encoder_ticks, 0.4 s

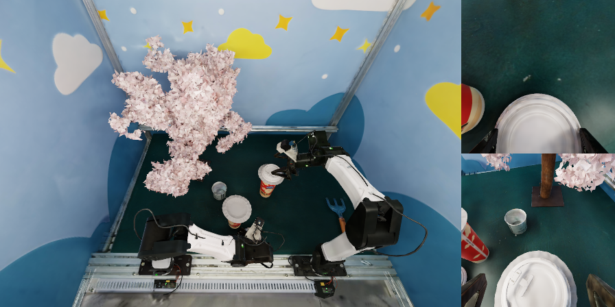R joints 9 89 76 -47 -54 -55, 340 -141 248, 21 83 -51, 96 -26 -2, 91. L joints -88 100 51 -18 -35 -49, 105 -44 42, 57 -30 -77, -51 -86 -4, 71. Camera -132 56 888, 64 -1 -77, 0 -100 1
2146,3061,2912,1508,1428,1425,91,1047,3187,2628,1846,1648,1490,71

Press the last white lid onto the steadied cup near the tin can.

2171,2971,2829,1537,1411,1453,92,1016,3139,2678,1802,1631,1516,66
